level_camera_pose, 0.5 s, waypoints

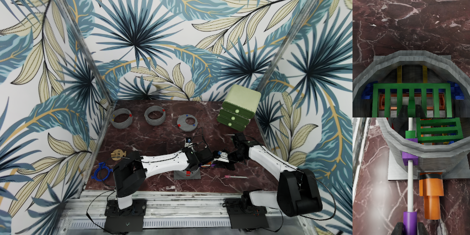R 234 801 294, -66 75 -6, -3 6 100, 14. L 76 789 323, -2 86 50, 100 0 4, 7. Camera 890, 1 79 61, 100 -2 0
R558700323434575494497506600014 L519697331498586550600500504007

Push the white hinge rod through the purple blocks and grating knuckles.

R555700324433574494497506600012 L519697331498586550600500504000
